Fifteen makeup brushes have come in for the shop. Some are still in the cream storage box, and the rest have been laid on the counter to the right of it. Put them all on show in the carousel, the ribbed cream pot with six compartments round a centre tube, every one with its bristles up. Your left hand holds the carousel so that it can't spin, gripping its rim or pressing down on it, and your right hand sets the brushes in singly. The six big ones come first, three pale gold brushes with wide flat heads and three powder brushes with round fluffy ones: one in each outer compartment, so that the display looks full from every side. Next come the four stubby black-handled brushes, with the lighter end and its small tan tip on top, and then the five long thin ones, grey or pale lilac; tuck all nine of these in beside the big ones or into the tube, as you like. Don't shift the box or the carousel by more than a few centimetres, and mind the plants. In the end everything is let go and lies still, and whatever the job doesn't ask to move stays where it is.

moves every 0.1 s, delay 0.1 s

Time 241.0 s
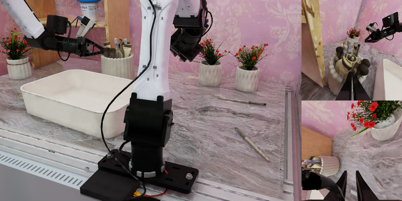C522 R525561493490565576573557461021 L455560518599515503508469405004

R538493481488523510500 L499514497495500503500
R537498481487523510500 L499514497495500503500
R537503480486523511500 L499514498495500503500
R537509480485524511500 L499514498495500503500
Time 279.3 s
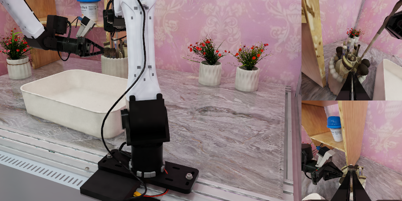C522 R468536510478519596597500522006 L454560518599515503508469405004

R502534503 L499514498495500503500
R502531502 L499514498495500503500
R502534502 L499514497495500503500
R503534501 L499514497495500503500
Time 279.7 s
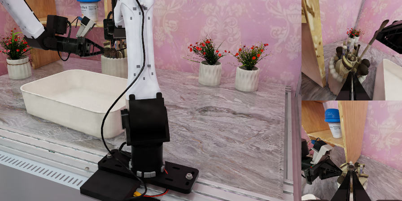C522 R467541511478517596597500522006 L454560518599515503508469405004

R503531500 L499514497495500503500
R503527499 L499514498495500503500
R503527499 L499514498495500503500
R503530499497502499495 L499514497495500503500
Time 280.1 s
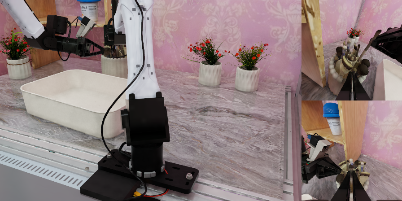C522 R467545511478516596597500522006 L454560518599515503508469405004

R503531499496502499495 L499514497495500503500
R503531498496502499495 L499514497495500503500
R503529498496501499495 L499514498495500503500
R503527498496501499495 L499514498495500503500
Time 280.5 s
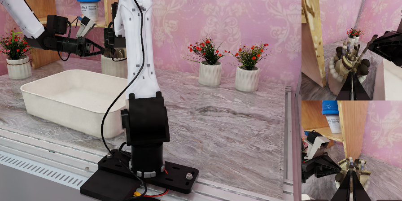C522 R467547511478517596597500522006 L454560518599515503508469405004

R503524498496501499495 L499514497495500503500
R503523498497502499495 L499514497495500503500
R503522498497502499495 L499514498495500503500
R503523498497501499495 L499514498495500503500
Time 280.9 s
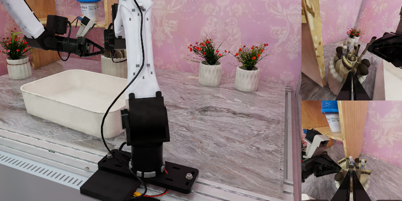C522 R467548511478517596598500522006 L454560518599515503508469405004

R503520498496501499495 L499514497495500503500
R503512498 L499514497495500503500
R502502499 L499514498495500503500
L499514497495500503500
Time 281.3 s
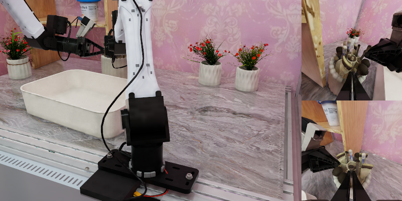C522 R468554510479521595598500522006 L454560518599515503508469405004

L499514497495500503500
L499514497495500503500
L499514498495500503500
L499514497495500503500
L499514497495500503500
L499514498495500503500
L499514498495500503500
L499514497495500503500
L499514497495500503500
R500498500501500500514 L499514498495500503500
R500499500501500500510 L499514498495500503500
R500498500501500500507 L499514497495500503500
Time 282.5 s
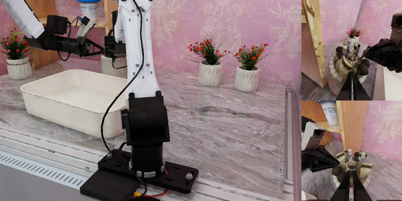C522 R468554510479520596598500521017 L454560518599515503508469405004

L499514497495500503500
L499514497495500503500
L499514497495500503500
L499514498495500503500
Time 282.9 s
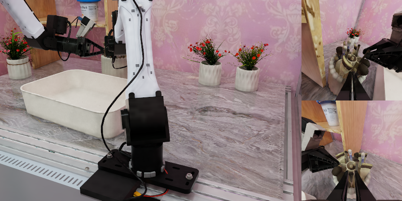C522 R468554510479520596598500521016 L454560518599515503508469405004

R500492498495500498500 L499514497495500503500
R501485496489500497500 L499514497495500503500
R502476494482499496500 L499514498495500503500
R503468493478499495500 L499514498495500503500
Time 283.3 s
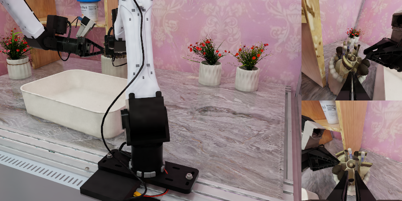C522 R468551510480528594598500521016 L454560518599515503508469405004

R505471489474499494500 L499514497495500503500
R507483483470499493500 L499514497495500503500
R511496477465499492500 L499514497495500503500
R513503472463499491500 L499514497495500503500
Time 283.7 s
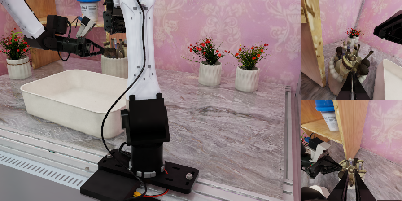C522 R469537510481545587598500521016 L454560518599515503508469405004

R514500472465499492500 L499514497495500503500
R512503474466499493500 L499514498495500503500
R509513481472499494535 L499514497495500503500
R506520485477498495535 L499514497495500503500
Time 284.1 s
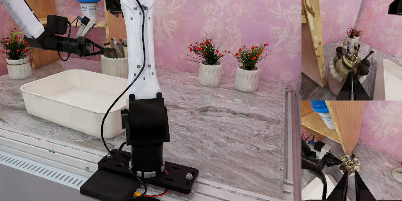C522 R471526508484560578598500520024 L454560518599515503508469405004

R504525485482498496517 L499514497495500503500
R502521488487498497500 L499514498495500503500
R502515491491498498500 L499514497495500503500
R501510495494498499500 L499514498495500503500
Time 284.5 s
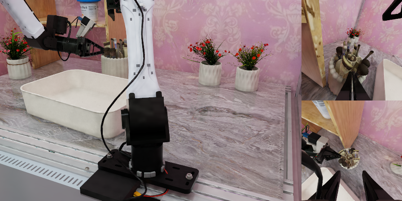C522 R473530505486571569598500520050 L454560518599515503508469405004

R501507497496498499500 L499514497495500503500
R501506499497498499500 L499514497495500503500
R500505499497499499500 L499514497495500503500
R500504499 L499514497495500503500
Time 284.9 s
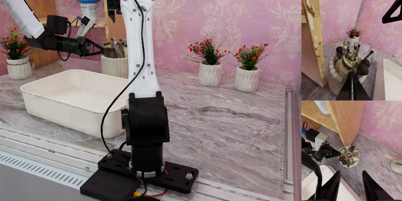C522 R473531504486573567598500521050 L454560518599515503508469405004

R499502499 L499514497495500503500
L499514497495500503500
L499514497495500503500
L499514497495500503500
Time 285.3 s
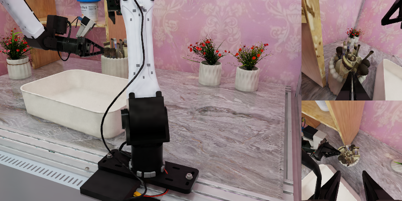C522 R473532504486574565598500521050 L454560518599515503508469405004

L499514497495500503500
L499511498496500503500
L499507499497500502500
L500503500498500501500
L500498500
L499495500499500500500
L498492500
L493489500
L488487500501501500500
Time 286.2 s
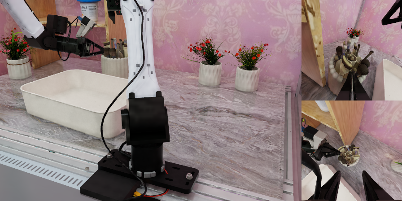C522 R473532504486574566598500521050 L454560518599517503508467406004

L482485499
L479482499502502499500
L472476498504502498500
L469470495505503497500
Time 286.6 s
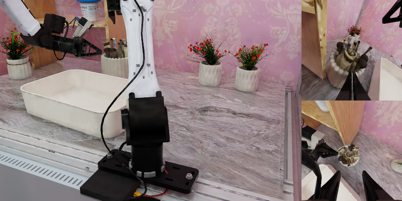C522 R473532504486574566598500521050 L448563517597522503512460409004

L469458493509504494500
L475443494514505491500
L481439495517506489500
L488445496517507490500
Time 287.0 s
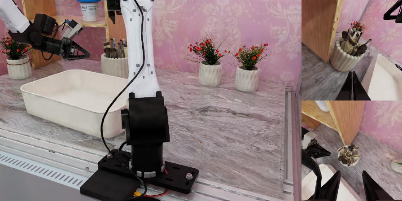C522 R473532504486574566598500521050 L439563515596526504516455412004

L485448496517506490500
L480447496517505491500
L482447498518505490500
L489448500519505490500
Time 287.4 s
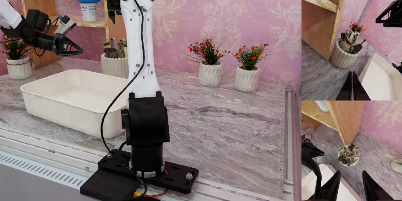C522 R473532504486574566598500521050 L432558513597525505516455412004

L497455500518506490500
L500460499517506491500
L501460501517506491500
L501459501517505491500
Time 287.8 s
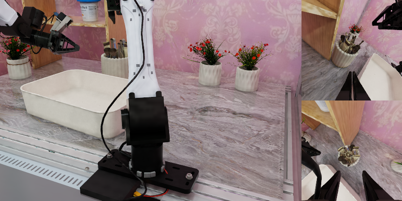C522 R473532504486574566598500521050 L431557513597524504515455412004

L501459502517505491500
L501458502517505491500
L501461503517505492500
L501468504515503493500
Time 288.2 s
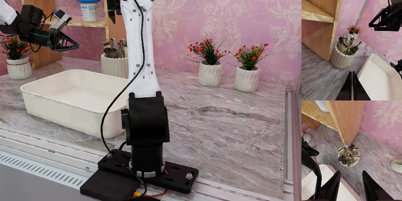C522 R473532504486574566598500521050 L431552512598521503511459409004

L502478505511502495500
L502488504507501497500
L501494504504500499500
L501498503
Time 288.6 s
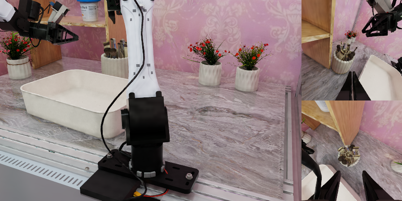C522 R473532504486574566598500521050 L431547513599516502507467406004

L500501502
L500502502
L500502502
L500502501
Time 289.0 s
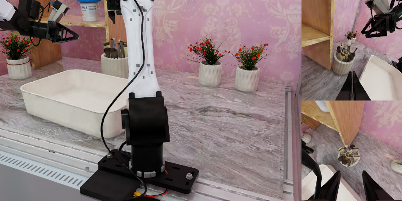C522 R473532504486574566598500521050 L432546513599516502507469405004

L500503501
L500503501
L500503501
L500503501
L500503501
L500503501
L500502500
L500502500
L500502500
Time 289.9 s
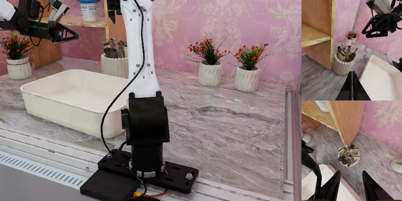C522 R473532504486574566598500521050 L432546513599516503508469405004

L500502500499500500540
L500502500499500500540
L500501500499500500526
L500501500499500500507
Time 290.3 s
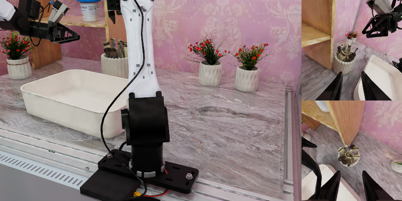C522 R473532504486574566598500521050 L432546513599516503508469405044

hold
hold
hold
hold
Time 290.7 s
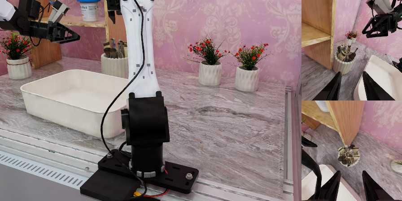C522 R473532504486574566598500521050 L432546513599516503508469405049

hold
hold
hold
hold
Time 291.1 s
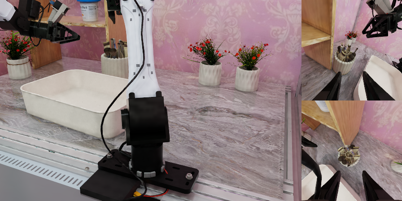C522 R473532504486574566598500521050 L432546513599516503508468406049

hold
hold
hold
hold
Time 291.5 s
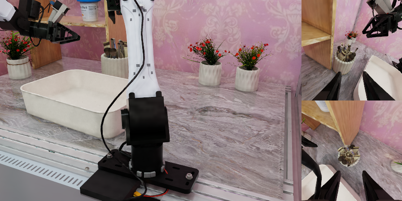C522 R473532504486574566598500521050 L432546514599516503508468406049

hold
hold
hold
hold
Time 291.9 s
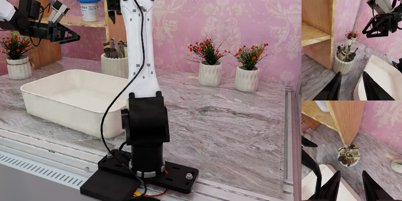C522 R473532504486574566598500521050 L432546514599516503508468406049

done
